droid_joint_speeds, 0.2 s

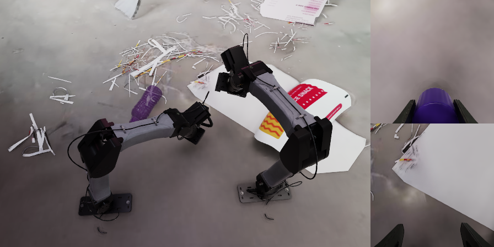R joints 20 89 84 -56 10 35, 367 -202 207, 51 1 -86, -25 -96 -16, 69. L joints -59 109 80 -39 -8 -18, 244 -57 72, 31 -25 -92, -64 -77 -1, 45. Camera -165 -10 898, 49 -1 -87, -7 -100 -2

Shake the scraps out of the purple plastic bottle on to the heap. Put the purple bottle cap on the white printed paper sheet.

[-0.19, -0.19, -0.12, -0.04, 0.04, -0.26, 0.24, -0.10, 0.23, 0.13, 0.12, -0.01, 0.05, 0.63]
